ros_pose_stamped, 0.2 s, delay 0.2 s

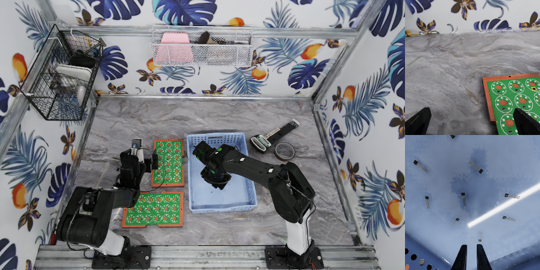R 271 -22 50, 5 4 -100, -59 -80 -6, 12. L 387 269 93, 92 -3 -38, -5 -100 -3, 94. Camera -110 43 981, 55 -2 -84, 0 -100 2
right_pose: {position: {x: 0.2712, y: -0.0223, z: 0.0505}, orientation: {x: -0.949, y: 0.313, z: -0.017, w: 0.026}}
right_gripper: {position: 0.0124}
left_pose: {position: {x: 0.3871, y: 0.2686, z: 0.0932}, orientation: {x: -0.830, y: 0.028, z: -0.557, w: 0.001}}
left_gripper: {position: 0.0939}

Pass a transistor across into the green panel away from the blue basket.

right_pose: {position: {x: 0.2636, y: -0.0283, z: 0.0428}, orientation: {x: -0.950, y: 0.313, z: -0.010, w: 0.005}}
right_gripper: {position: 0.0121}
